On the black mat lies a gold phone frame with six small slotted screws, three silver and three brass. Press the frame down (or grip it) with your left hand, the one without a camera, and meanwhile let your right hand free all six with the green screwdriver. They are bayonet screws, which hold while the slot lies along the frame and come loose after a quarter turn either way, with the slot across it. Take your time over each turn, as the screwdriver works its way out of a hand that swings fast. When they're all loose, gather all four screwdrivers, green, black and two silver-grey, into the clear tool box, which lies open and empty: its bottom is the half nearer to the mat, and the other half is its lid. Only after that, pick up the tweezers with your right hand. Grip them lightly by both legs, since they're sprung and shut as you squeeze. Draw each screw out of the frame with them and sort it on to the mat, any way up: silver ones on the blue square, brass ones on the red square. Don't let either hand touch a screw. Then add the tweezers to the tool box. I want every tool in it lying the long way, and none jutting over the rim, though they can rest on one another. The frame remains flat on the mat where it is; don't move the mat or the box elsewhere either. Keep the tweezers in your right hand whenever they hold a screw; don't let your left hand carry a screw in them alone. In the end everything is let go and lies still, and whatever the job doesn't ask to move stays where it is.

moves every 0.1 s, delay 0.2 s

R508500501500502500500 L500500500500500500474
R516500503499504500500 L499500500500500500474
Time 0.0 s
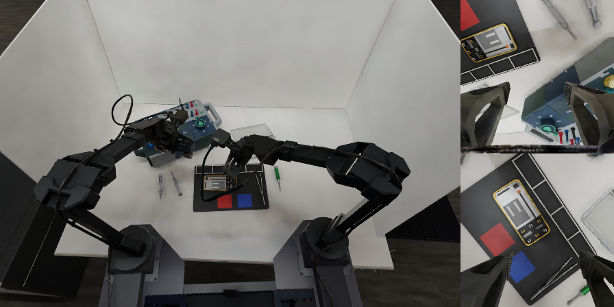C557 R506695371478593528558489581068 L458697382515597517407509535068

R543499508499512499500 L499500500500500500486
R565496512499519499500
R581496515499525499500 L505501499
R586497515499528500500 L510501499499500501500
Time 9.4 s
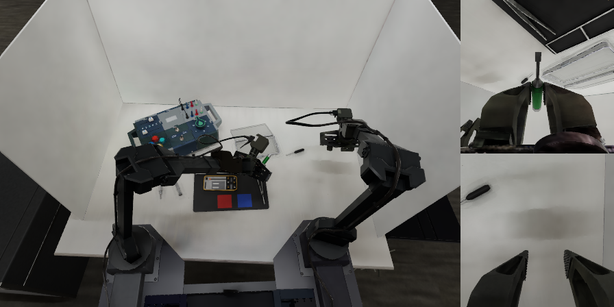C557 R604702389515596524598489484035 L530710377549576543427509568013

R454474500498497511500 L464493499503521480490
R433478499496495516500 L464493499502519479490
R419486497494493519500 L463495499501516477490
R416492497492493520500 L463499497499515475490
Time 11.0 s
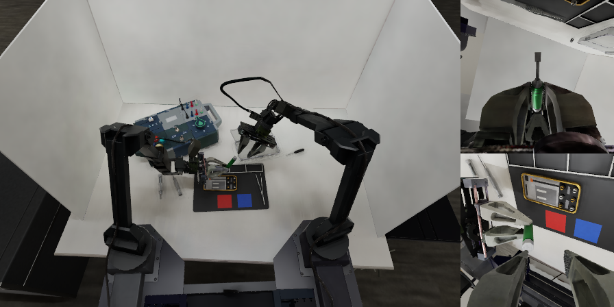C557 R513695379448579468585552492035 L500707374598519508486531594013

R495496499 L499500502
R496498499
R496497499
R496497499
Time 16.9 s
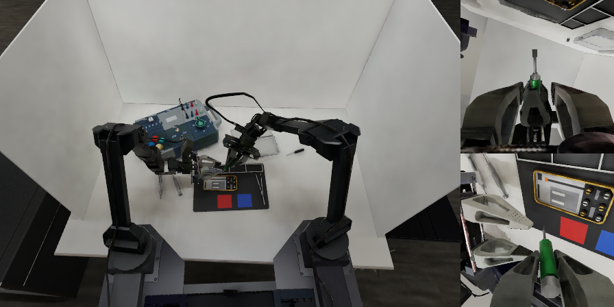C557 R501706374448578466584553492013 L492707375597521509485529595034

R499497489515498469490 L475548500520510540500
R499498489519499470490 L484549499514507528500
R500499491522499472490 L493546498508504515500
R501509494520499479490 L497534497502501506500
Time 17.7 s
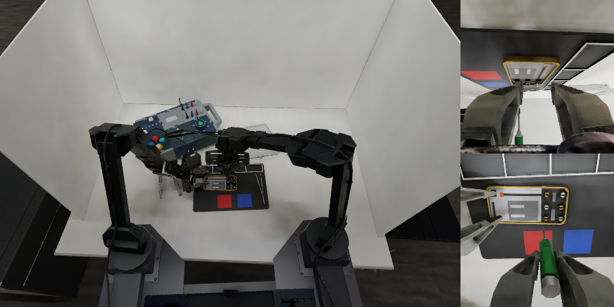C557 R500709368498600498600502496013 L481731375576564511488498599034

R505510497 L501502500
R505507497 L501502499
R505507497 L501502499
R505507497
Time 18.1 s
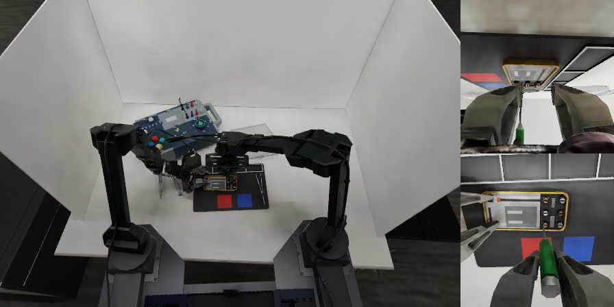C557 R500712368499600501600501497013 L481732375576564511488498599034

R504504497
R502502498
hold
hold
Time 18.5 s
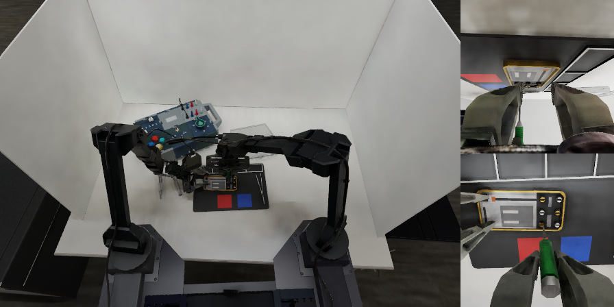C557 R501713368500600500600500497013 L481732375576564510488498599034

hold
L500503500
L500507500
L500510500
L500511499
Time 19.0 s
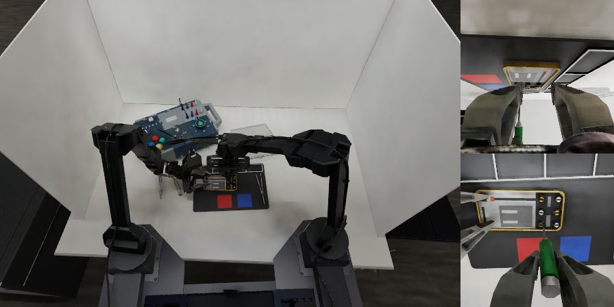C557 R502713368501600500600499497013 L481733375576564510488498599034

L500511500
L500509500
L500508500
L499508499
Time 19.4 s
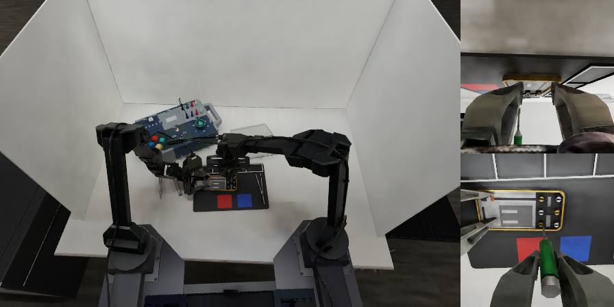C557 R501713368501600500600499497013 L481736375576564511487499599034

L498507499
L497507498
L497507498
L497507498
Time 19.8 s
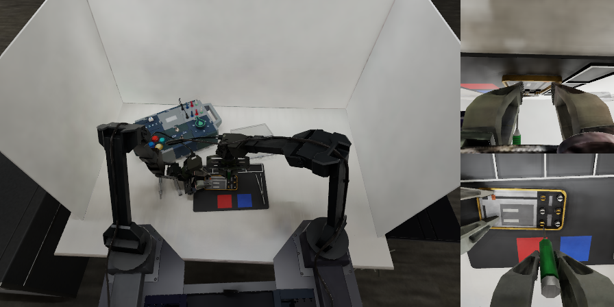C557 R501713367501600500600499497013 L482736376577562511487498599034

L497507498
L497507498
L497507498
L497507498
L497507498
L497507498
L497507498
L497507498
L497506498
R499500500500505500490 L497506498
R499500500500510500490 L497506498
R498502500500526500490 L497507498
R497503499500540500490 L497507498
R496503499500547500490 L497507498
R496503498500548500490 L497507498
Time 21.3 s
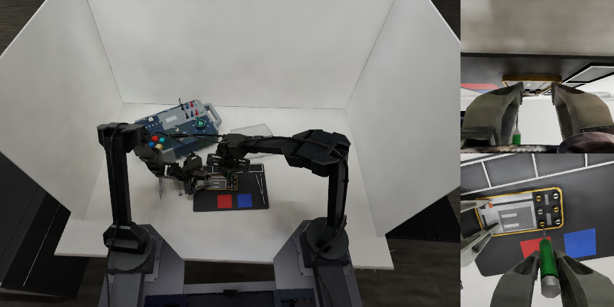C557 R501714367501600500596499473013 L482736376578562511487498599034

R495503499500549500490 L497507498
R495503499500550500490 L497507498
R495503499500549500490 L497507498
R494503500500549500490 L497507498
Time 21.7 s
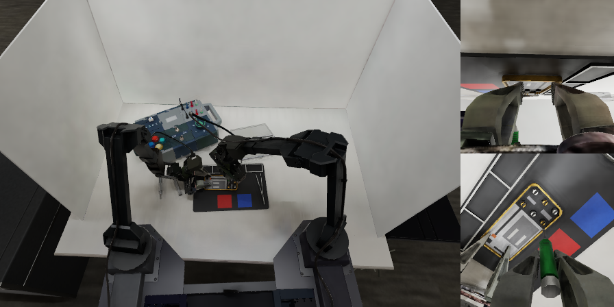C557 R500715367501600500560499420013 L482736376578562511487498599034

R495502500501544500490 L497507498
R495501500501540500490 L497507498
R496502501501524501490 L497507498
R499503502501510501490 L497507498
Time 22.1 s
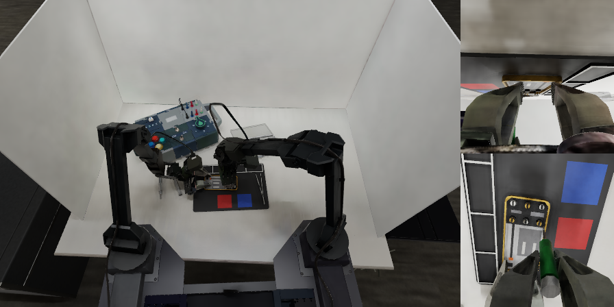C557 R499717366501600499502499400013 L482736376578562511487498599034

R502504501 L497507498
R504505500 L497507498
R505504500 L497507498
R504502501 L497507498
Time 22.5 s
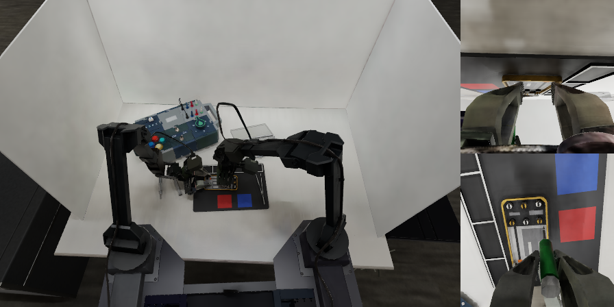C557 R498718366499600501488501401013 L482736376578562511487498599034

R503501501 L497507498
R503501501 L497507498
R503501501 L497507498
R503501501 L497507498
R503501501 L497507498
R502501501 L497507498
L497507498
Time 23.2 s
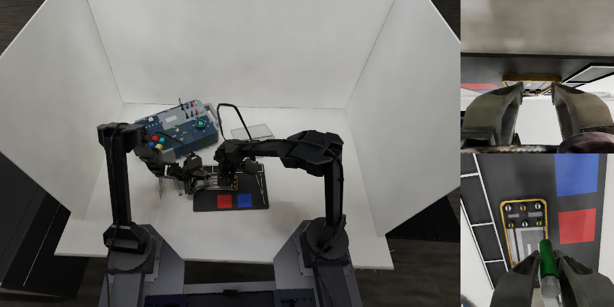C557 R499718366500600501488501401013 L482736376578562511487498599034

L497507498
L497507498
L497507498
R502501501 L497507498
R503503503 L497507498
R503503504 L497507498
R502503504 L497507498
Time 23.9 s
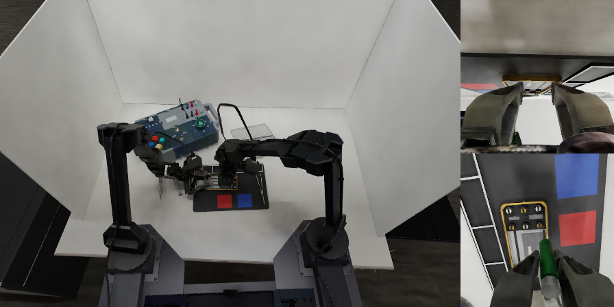C557 R500719366500600500487500401013 L482736376578562511487498599034

R501503502 L497507498
R501503502 L497507498
R501503502 L497508498
R501503501 L497508498
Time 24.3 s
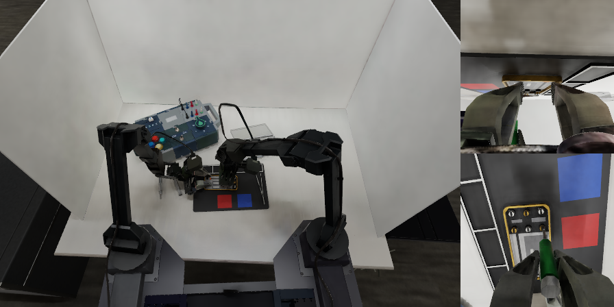C557 R500719367500600500487500401013 L482736376578562511487498599034

L497507498
L497506498
L497507498
L497507498
L497507498
L497507498
R500500500500490500490 L497507498
R499499500500481500490 L497507498
R499499499500472500490 L497507498
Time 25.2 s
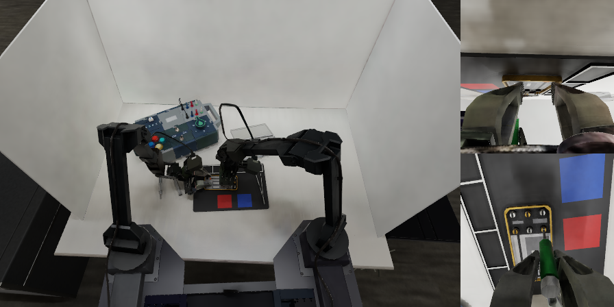C557 R500720368500600500489500401013 L482736376578562511487498599034

R499498499500468500490 L497507498
R498498499500463500490 L497508498
R498497499500460500490 L497508498
R498497500500458500490 L497507498
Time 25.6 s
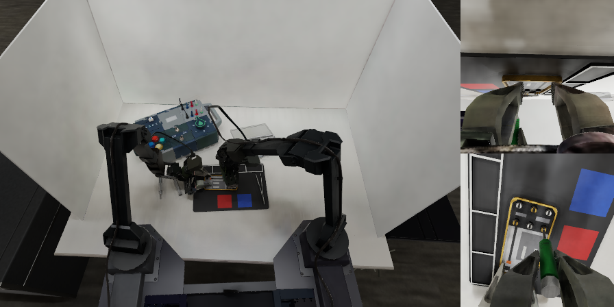C557 R501720367500600500526500403013 L482736376578562511487498599034

R497497500500457500490 L497507498
R497497500500457500490 L497507498
R498497500500457500490 L497507498
R497497500500460501490 L497507498
